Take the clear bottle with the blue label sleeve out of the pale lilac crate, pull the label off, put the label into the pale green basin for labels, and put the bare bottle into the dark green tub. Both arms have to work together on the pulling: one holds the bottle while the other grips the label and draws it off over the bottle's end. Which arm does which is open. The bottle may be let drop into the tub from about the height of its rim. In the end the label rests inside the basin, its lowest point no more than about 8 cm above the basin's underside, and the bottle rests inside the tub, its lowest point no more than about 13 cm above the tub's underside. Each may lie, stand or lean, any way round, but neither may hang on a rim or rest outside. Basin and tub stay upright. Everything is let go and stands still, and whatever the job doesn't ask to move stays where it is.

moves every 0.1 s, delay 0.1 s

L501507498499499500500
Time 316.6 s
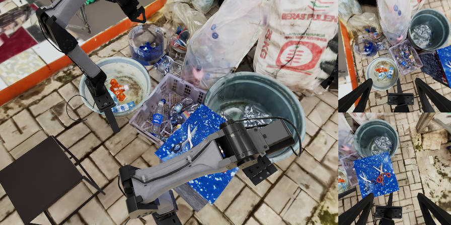C559 R559661307539589524554499416092 L468659458542587526552501414092

L501514496499497501500
L503533492497493502500
L505544488497490502500
L506557484496485501500
L509564486497482501500
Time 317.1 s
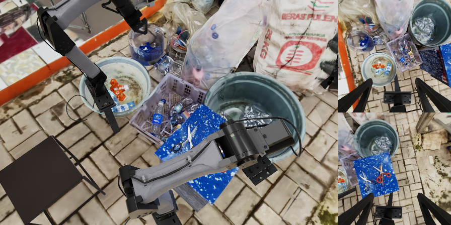C559 R559661307539589524554499416092 L468676453533592520556497417092

L511569487497479500500
L513569489497477500500
L515569490498476499500
L517569491498476499500
L518573490497476500500
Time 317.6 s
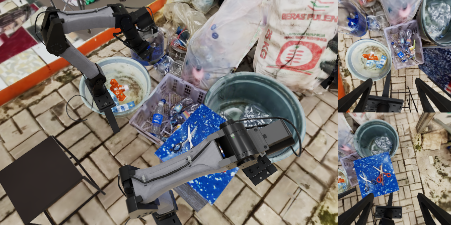C559 R559661307539589524554499416092 L469708443520597516572497430092

L518577490496476501500
L518577488496476500500
L519577488496477500500
L520577487496477499500
L521578486496477499500
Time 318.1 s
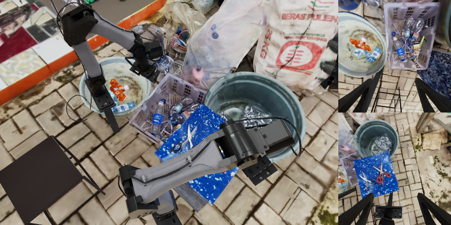C559 R559661307539589524554499416092 L472742435506599510586500450092

L520578484495477499500
L521579482494478499500
L519579481493479499500
L522578480493480498500
L525574484494483496500
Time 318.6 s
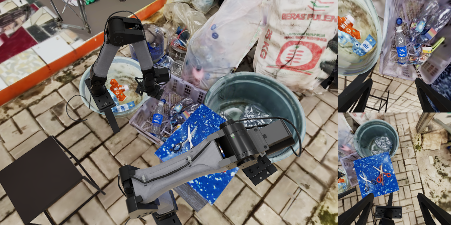C559 R559661307539589524554499416092 L474776429496600504596506471092

L523573486495486496500
L516565491496490497500
L510559494497493498500
L505542495498496498500
L502530496
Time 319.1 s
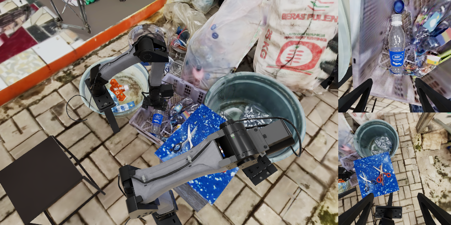C559 R559661307539589524554499416092 L480802426499600501598502482092

L499516496
L498509496
L495506496
L492505495498499503500
L491505496498500504500
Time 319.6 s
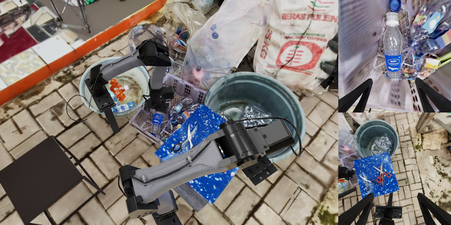C559 R559661307539589524554499416092 L482805426502600501599499483092

L492504496499500503500
L492504496499500503500
L491504496499500504500
L490504496499500504500
L490504496499500504500
L490504496499500504500
L490504497499500504500
L490504497499500504500
L491503497499500504500
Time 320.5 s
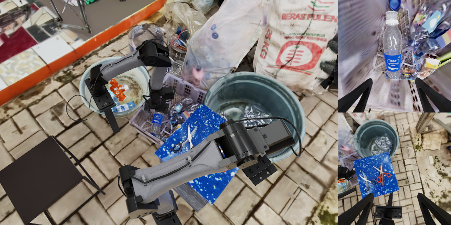C559 R559661307539589524554499416092 L482805426502600501599499483092

L492502497499500503500
L492502497499500503500
L492502498499500503500
L492502498499500503500
L492502498499500503500
L492502498499500503500
L492502498499500503500
L492502498499500503500
L493502498499500503500
L494501498
L496500499
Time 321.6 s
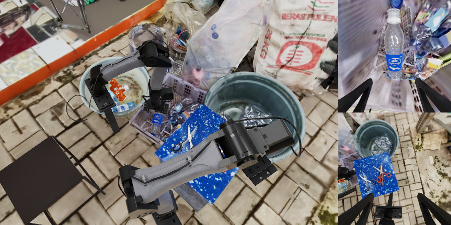C559 R559661307539589524554499416092 L480806425500600500599500483092

L497500499
L497500499
L498500499
L498507499
L499513499
L500530498
L502541497
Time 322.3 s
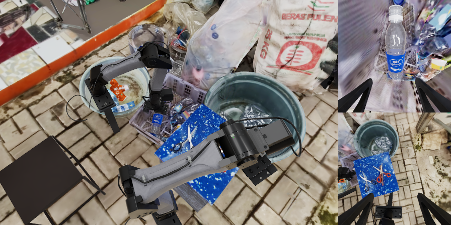C559 R559661307539589524554499416092 L479810425498600500599502483092

L504549497
L506549498
L509539500501500497500
L510530501501500496500
L507520502501500497500
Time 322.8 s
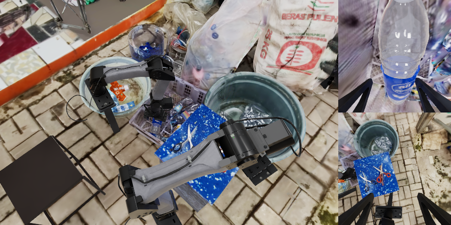C559 R559661307539589524554499416092 L479829424497600499598503483092

L506516502
L506511502
L507507502
L506503502501500498495
L506501502501500498495
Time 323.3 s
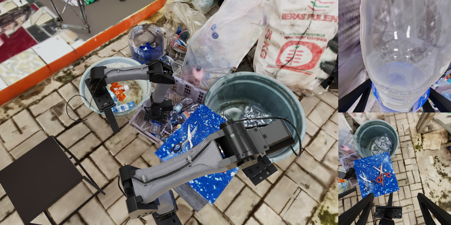C559 R559661307539589524554499416092 L479834424497600499598503483091

L505501502501500498490
L505500502501500498490
L504500502501500498490
L504500502501500498490
L504500502501500498490
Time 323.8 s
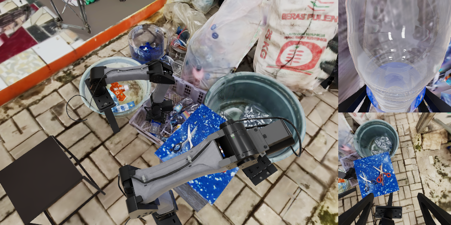C559 R559661307539589524554499416092 L479834424498600499598502483073

L503500502501500499490
L503500502501500499490
L503500502501500499495
L503500502501500499495
R499501503501500500500 L503496502501500499495
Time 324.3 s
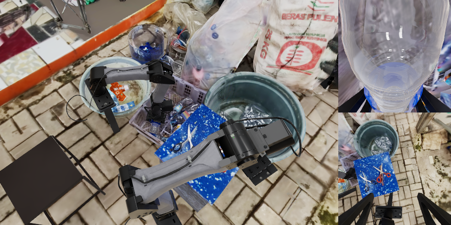C559 R559661307539589524554499416092 L480834424498600499598502483071

R498503506502500501500 L503493502501500499505
R496506514505501502500 L503478501
R494508522508501502500 L505464502
R491511534513502503495 L508441502
R488510541517503503495 L520424504501500495500
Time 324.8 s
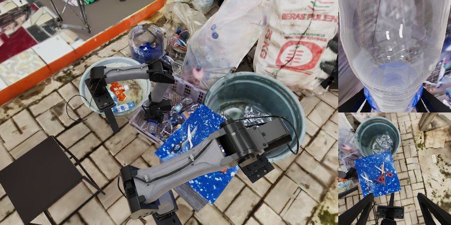C559 R557666311535590526554504416090 L474828423494600498598506483071

R486509549521505503494 L526413504501501494500
R486508554524506504500 L521411503501502495500
R487509557526507505500 L514416501501508497500
R488509559527507505500 L507422500501515499500
R488508560527507505494 L507429499502526499500
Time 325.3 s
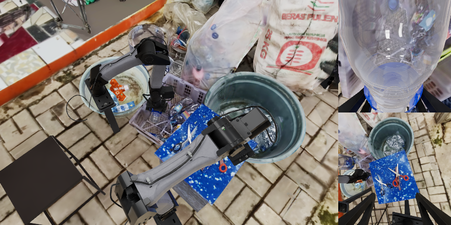C559 R550676329528586542549525416085 L483796425503600500598497480071

R489505561528507504494 L509434499503535498500
R490503561529508504494 L511437500504541497500
R490502561529508504500 L513438500504545496500
R491500562530507505495 L512438501505548496500
R491497563530507505500 L512438500505549495500
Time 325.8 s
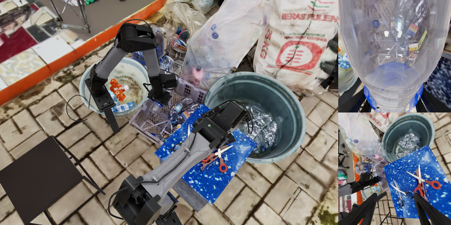C559 R543687349523577559540548422076 L490773425511599502580492440071

R492497563530507505495 L511439500504550495500
R492499564530506505500 L512438499504550495500
R493502564529507506495 L516437498504550494500
R493501564529507506500 L520434500503550493500
R494497564530507505495 L521433501503549491500
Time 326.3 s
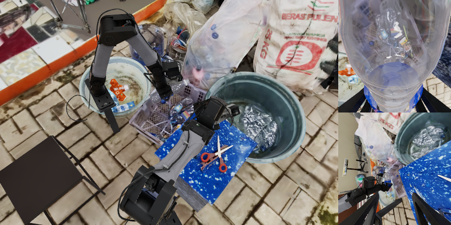C559 R536697370519562576530570435068 L496752425517598499534493406071

R495495563531508505500 L519432501503549491500
R497493558530509504500 L517433500503550492500
R498491555529509504500 L516432499503550492500
R499486547527508502500 L514436498502547492500
R501483540524507502500 L510439497501543492500
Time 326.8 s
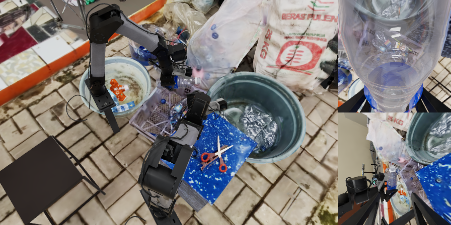C559 R531706390519545588520586452066 L505731427523597492478497402071

R502481528520506501500 L505451496500534493500
R503480521516506500500 L502460496500526494500
R503480514513505499500 L499470496499517495500
R503482510510504499500 L500475497499510495500
R503484507508503499500 L502477499499506494500
